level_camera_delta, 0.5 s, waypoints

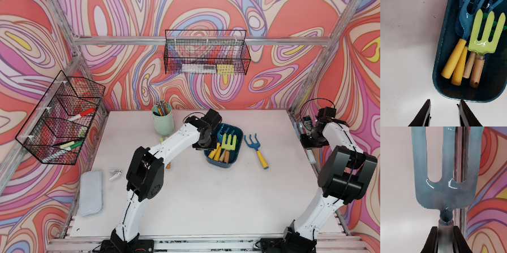R 556 783 534, 20 94 28, 98 -21 1, 19. L 77 767 515, 20 93 30, 97 -15 -17, 36. Camera 899, 0 77 64, 100 0 0

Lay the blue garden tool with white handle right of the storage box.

R505580511489492508481 L595504490495509492501
